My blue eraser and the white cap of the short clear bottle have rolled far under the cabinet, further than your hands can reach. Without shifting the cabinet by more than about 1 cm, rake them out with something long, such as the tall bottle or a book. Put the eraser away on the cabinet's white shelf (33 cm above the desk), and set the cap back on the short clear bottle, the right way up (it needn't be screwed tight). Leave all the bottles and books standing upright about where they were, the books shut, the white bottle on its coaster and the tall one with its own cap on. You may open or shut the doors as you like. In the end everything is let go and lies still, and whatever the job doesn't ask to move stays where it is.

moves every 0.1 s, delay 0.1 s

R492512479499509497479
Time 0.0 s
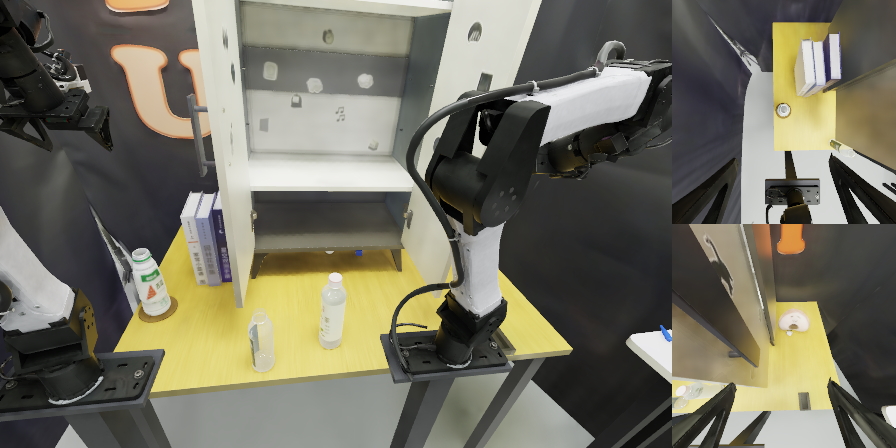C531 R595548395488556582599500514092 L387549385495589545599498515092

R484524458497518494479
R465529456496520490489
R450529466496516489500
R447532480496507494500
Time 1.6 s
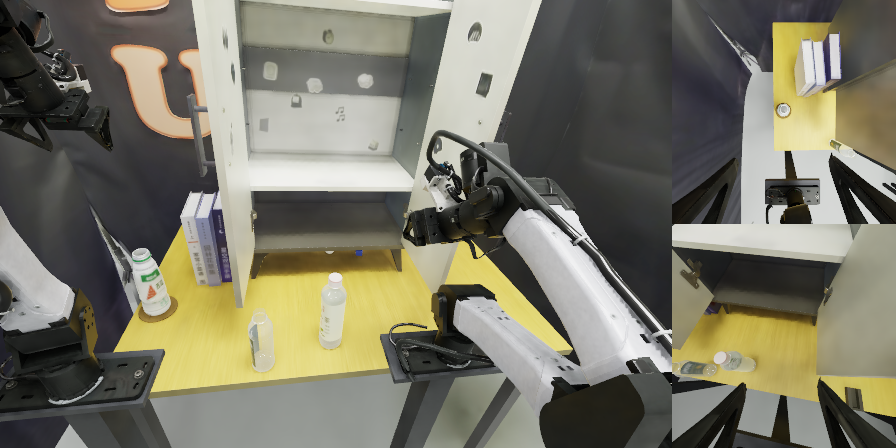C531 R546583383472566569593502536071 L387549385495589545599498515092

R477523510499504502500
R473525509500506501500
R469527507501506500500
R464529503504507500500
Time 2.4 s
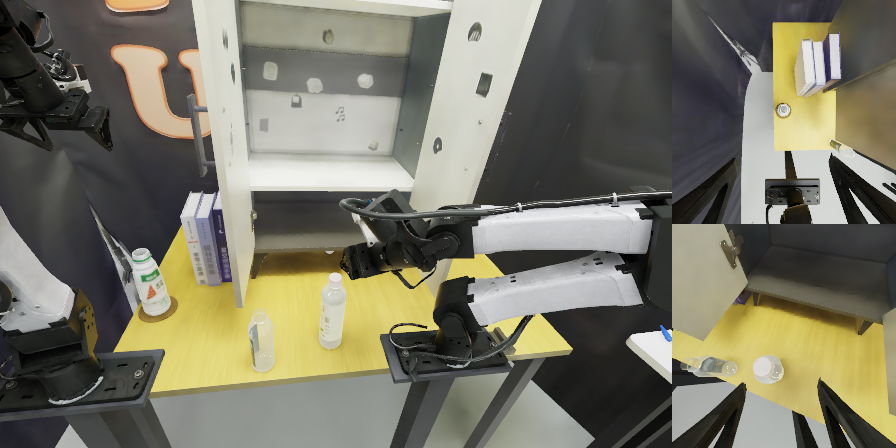C531 R514604380462564567588502548071 L387549385495589545599498515092

R481515496513511503500
R494503502510511504500
R501495506508509504500
R503491507506507504500
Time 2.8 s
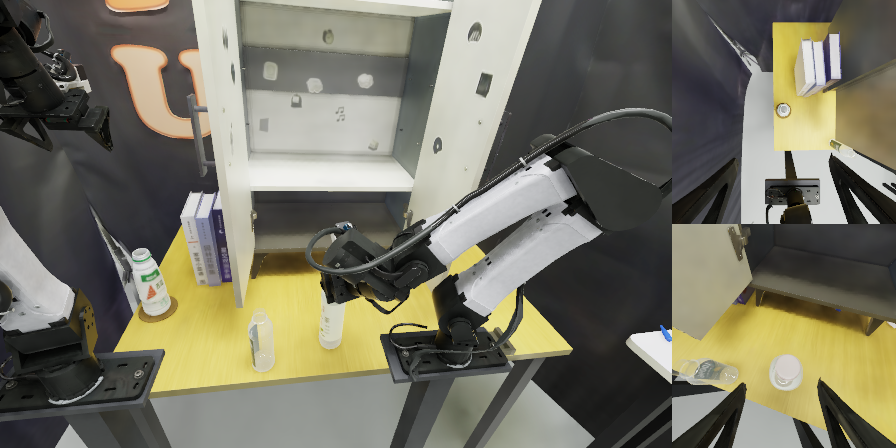C531 R509610377466559573590498543071 L387549385495589545599498515092

R502492505505504503500
R501494504504503502500
R501494504503503502500
R501495503503502501500
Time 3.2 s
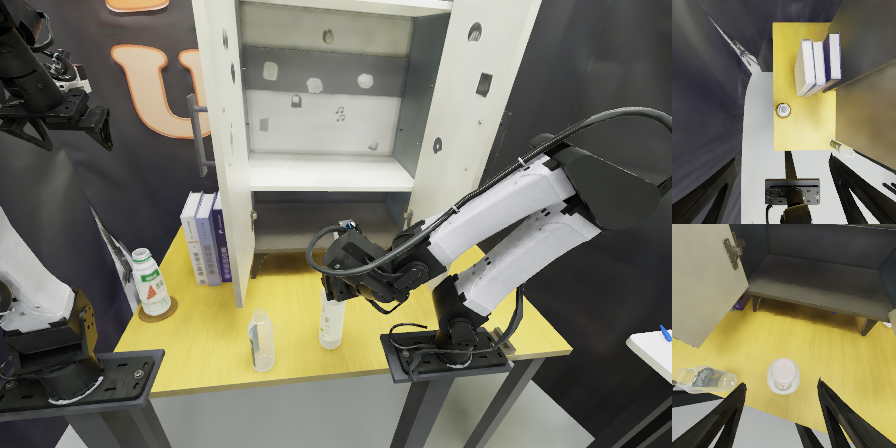C531 R509609378467557576592499540071 L387549385495589545599498515092

R500497502
R499498501
hold
hold
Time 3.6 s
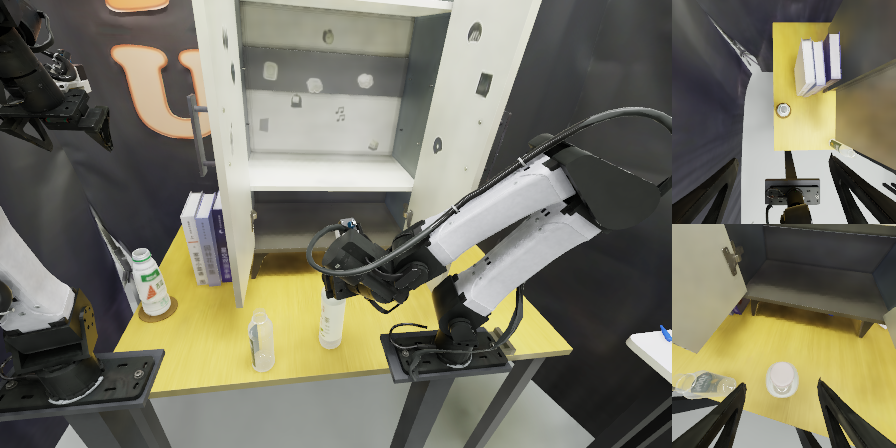C531 R510608379468555577592499539071 L387549385495589545599498515092

hold
R497511505
R494521511
R498530513499499496500
R501532512498498493500
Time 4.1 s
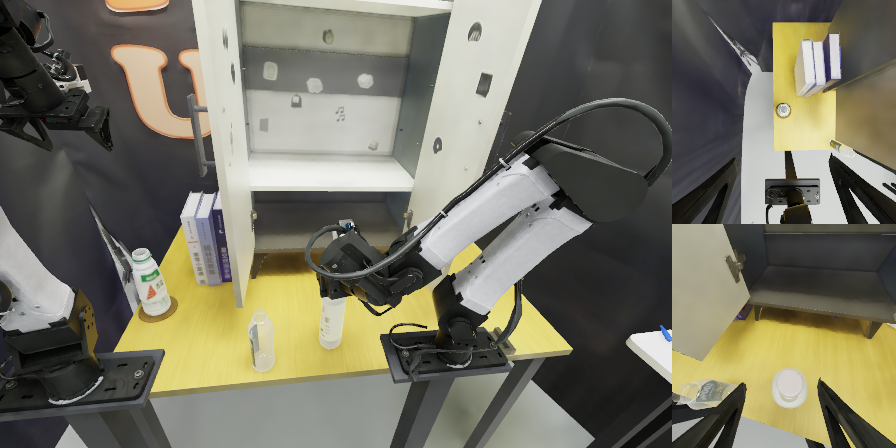C531 R507612382466552578593504537071 L387549385495589545599498515092

R500526509498497493500
R500521507498497494500
R501514503498497495500
R502509501498497496500
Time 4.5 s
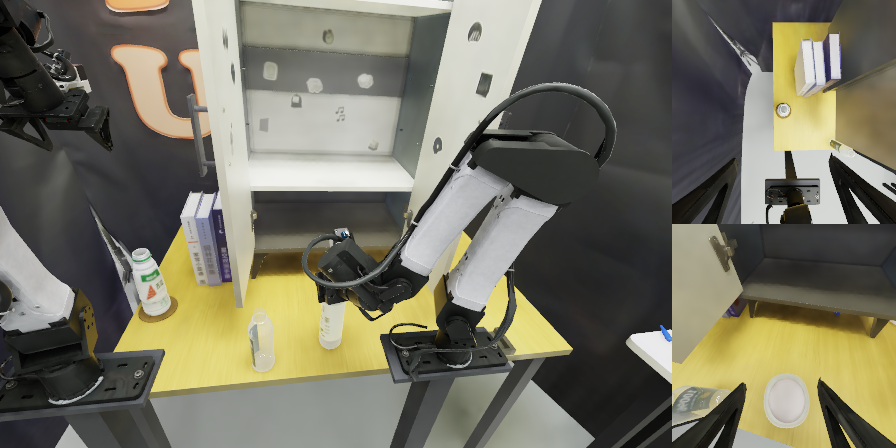C531 R506618385468554578593501538071 L387549385495589545599498515092

R501505500498497497500
R501504500498498498500
R501504500498498498500
R501504500
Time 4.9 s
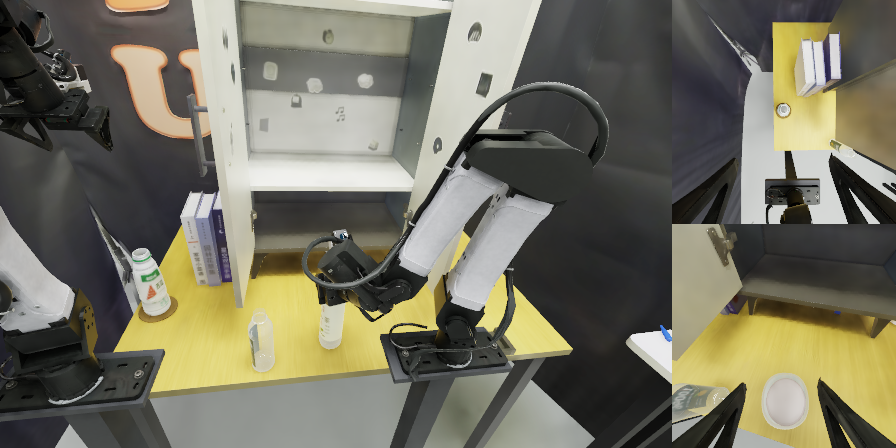C531 R506619385468554577592500539071 L387549385495589545599498515092

R501503499
R500502499
hold
hold
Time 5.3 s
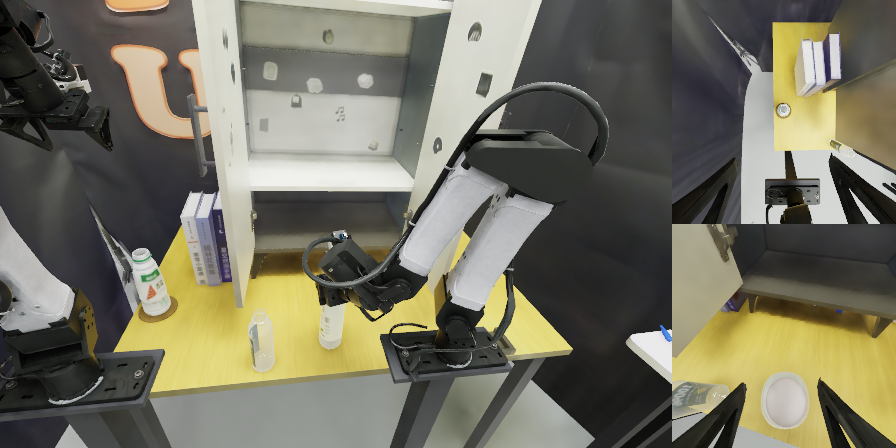C531 R506619384467556576592500540071 L387549385495589545599498515092

hold
R501500500500500500460
R501500500501500500460
R500500500501500500460
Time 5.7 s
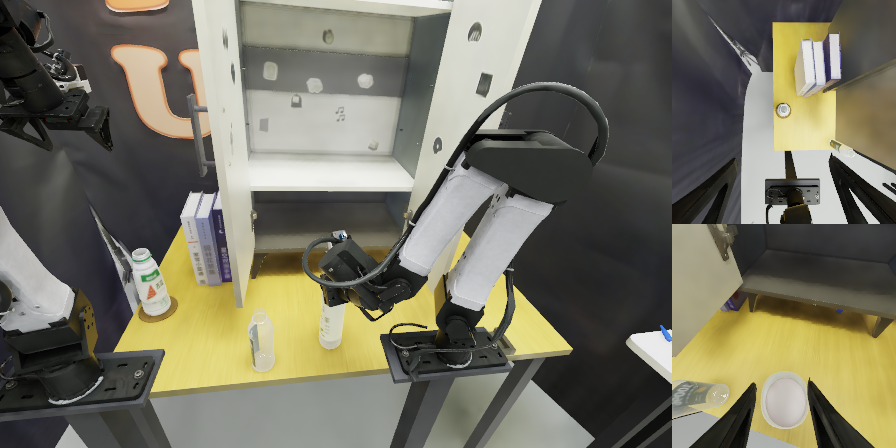C531 R506620384467556576592499540032 L387549385495589545599498515092

R500499500501500500469
R500500500501500500470
R500499500500500500470
R500500500500501500470
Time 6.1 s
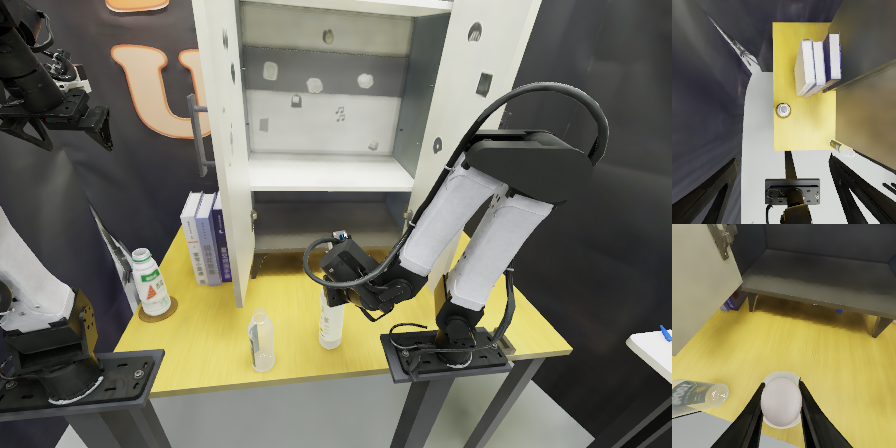C531 R506620384467556576592499540031 L387549385495589545599498515092

R499488502500502503490
R499476504501504505490
R494474509501510515490
R487474515502517527490
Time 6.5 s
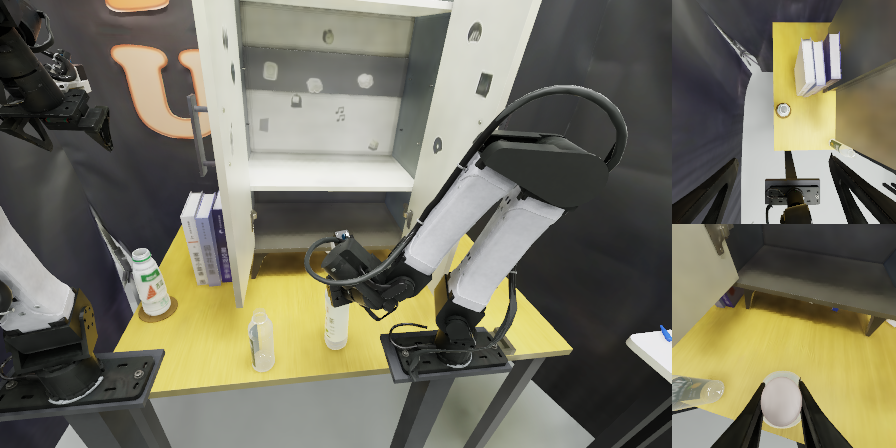C531 R509618384469556577592499539031 L387549385495589545599498515092

R487481519501521532490
R491489520500524532490
R496496520499525532490
R498501519498525532490
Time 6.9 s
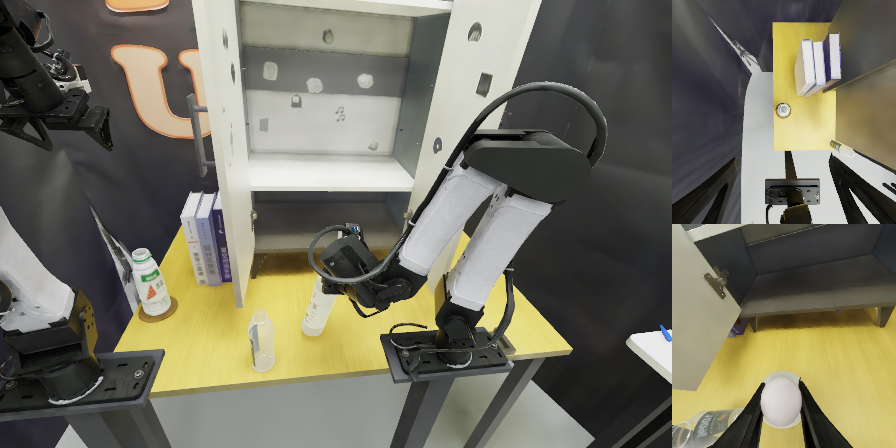C531 R505615389469546583594527520031 L387549385495589545599498515092

R499506520497525532490
R500511520497526532490
R500515520498526533490
R499516521499526535490
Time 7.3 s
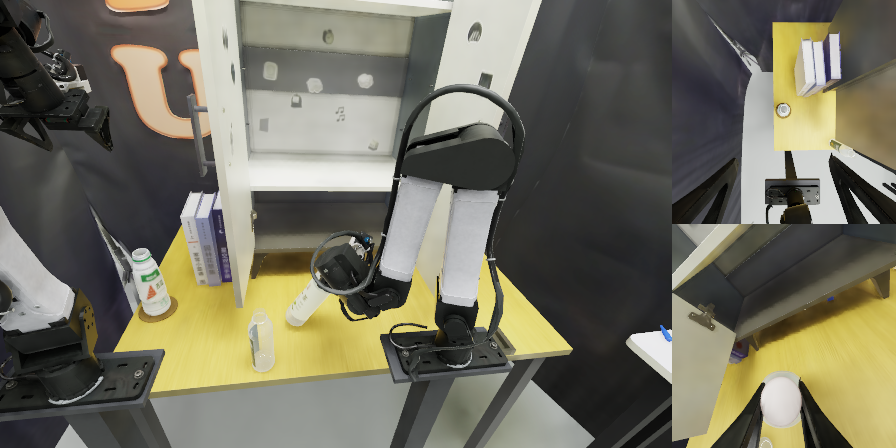C531 R506620394477541589584553497031 L387549385495589545599498515092

R501520521499525535490
R502522522500525534490
R503526523501525534490
R504527524502525534490
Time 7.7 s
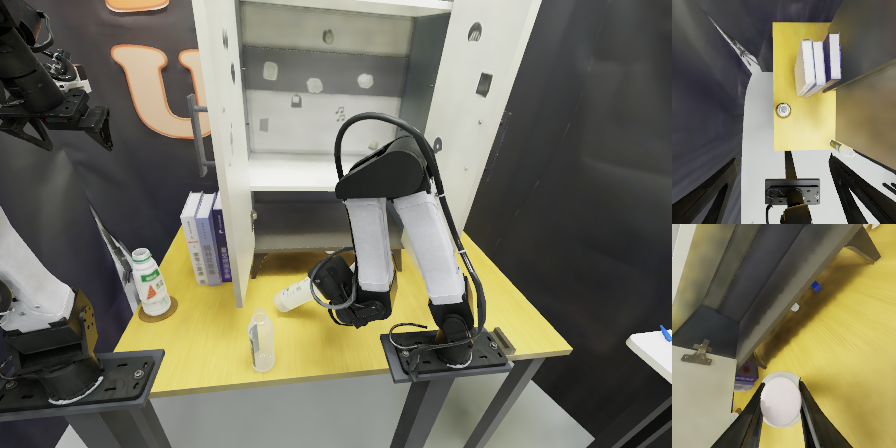C531 R507628399486537592565574480031 L387549385495589545599498515092

R506532528503525533490
R507535533505526533490
R508536541507526529490
R509535546508526526490
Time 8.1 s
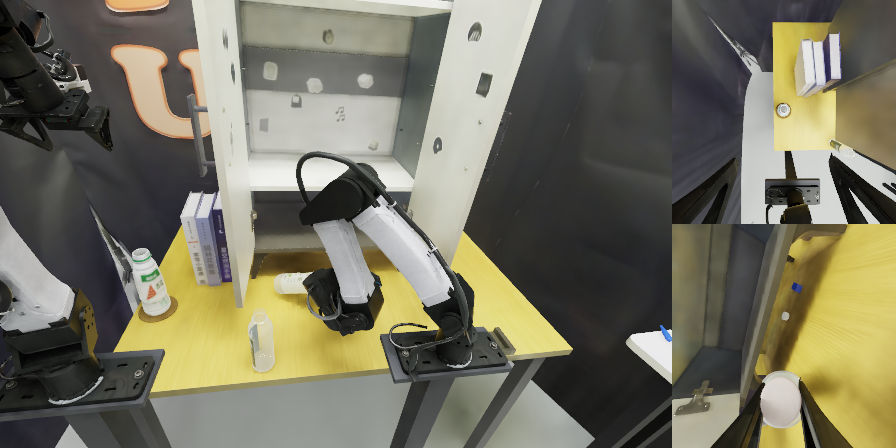C531 R509642410502531595529591470031 L387549385495589545599498515092

R508525543508522520490
R506517537508518516490
R503507523506511511490
R501502512504506507490
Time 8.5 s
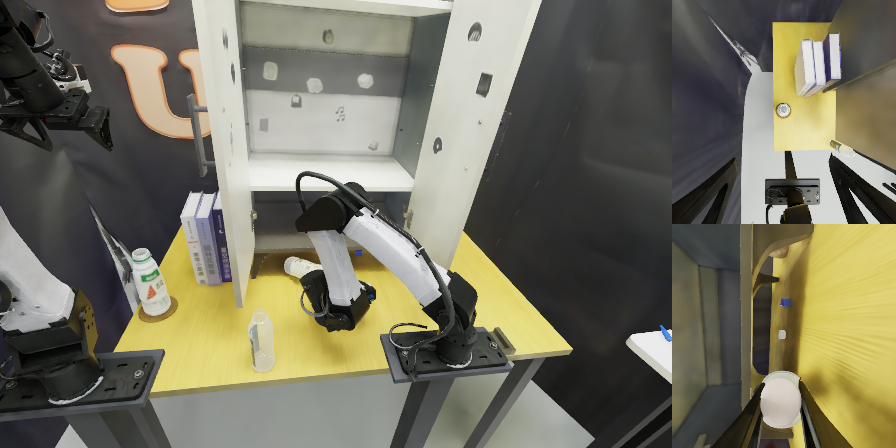C531 R511649422516527595508596472031 L387549385495589545599498515092

R501500505503503504490
R499500504502502503490
R499501503501502503490
R499500504501502502490
